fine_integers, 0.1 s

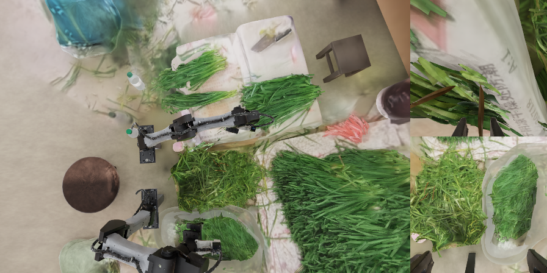R 278 -225 580, 45 -1 -89, -1 -100 0, 93. L 475 246 313, 0 0 -100, -34 -94 0, 24. Camera 305 109 1439, 2 7 -100, 100 -7 1
27819,-22547,57992,30516,-160,7278,9316,47482,24626,31307,-30923,5416,-73,2407

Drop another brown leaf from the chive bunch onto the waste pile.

27821,-22540,57999,30517,-157,7282,9320,47479,24610,30708,-30932,5418,-36,0
